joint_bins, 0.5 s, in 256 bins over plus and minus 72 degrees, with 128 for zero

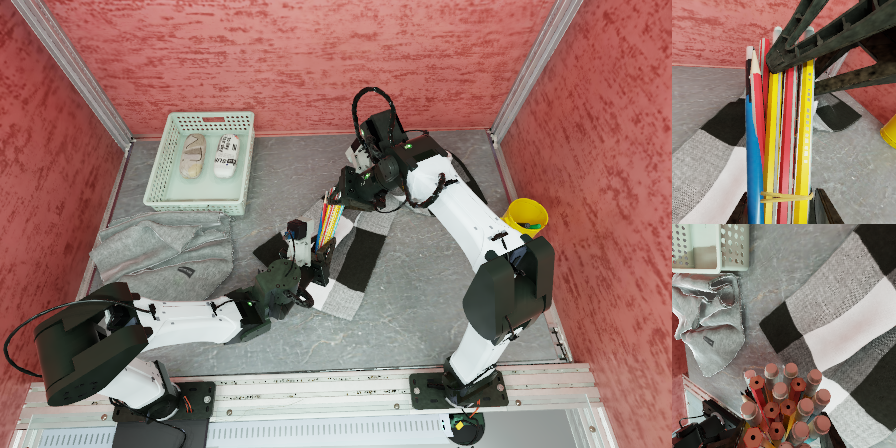R joints 24 101 94 -58 -27 29, 353 -68 216, 16 58 -80, 7 -82 -57, 39. L joints -60 93 37 42 -27 -22, 285 -33 168, 83 -51 -22, -46 -85 26, 36. Camera -83 -43 868, 51 -2 -86, -4 -100 0

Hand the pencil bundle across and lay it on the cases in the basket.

128 129 130 127 128 127 183 128 128 128 128 128 128 81
